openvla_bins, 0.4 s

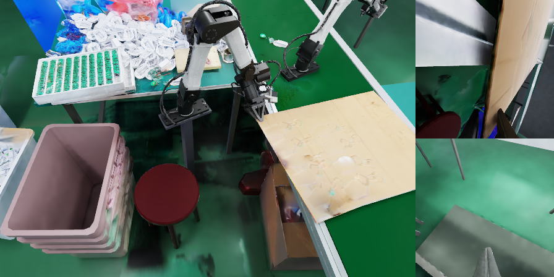R 904 -676 1360, 64 -9 76, 61 66 -44, 0. L 215 -80 1050, 36 93 8, 30 -3 -95, 21. Camera 818, 2 -58 -81

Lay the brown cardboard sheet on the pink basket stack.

128 128 128 128 128 128 0 103 144 116 128 123 122 39
